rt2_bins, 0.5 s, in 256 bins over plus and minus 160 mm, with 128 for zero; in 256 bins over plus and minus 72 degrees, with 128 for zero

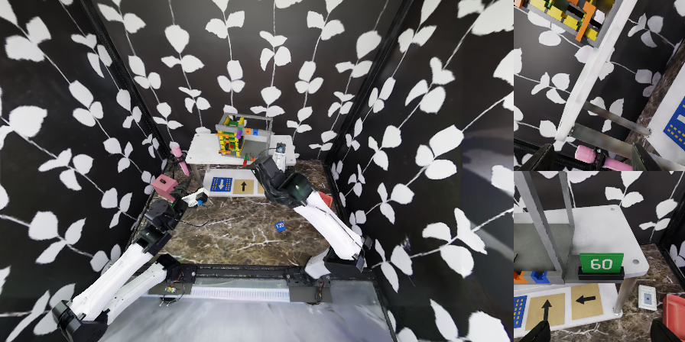R 303 -137 416, 89 -14 -44, -16 -99 0, 77. L 280 196 327, 96 -28 0, -14 -47 -87, 59. Camera -125 -57 908, 64 0 -77, 2 -100 2

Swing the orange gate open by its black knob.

0 130 129 128 128 128 128 43 138 96 169 155 118 107 92
